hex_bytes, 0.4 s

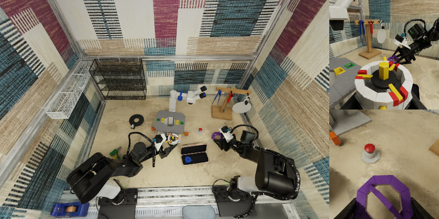R 345 820 428, -47 56 68, 80 -5 60, 66. L 31 695 341, 89 0 45, 45 0 -89, 56. Camera 884, -1 77 63, 100 1 0

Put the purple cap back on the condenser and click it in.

B126386FCA137E768F69480080080080080080077E
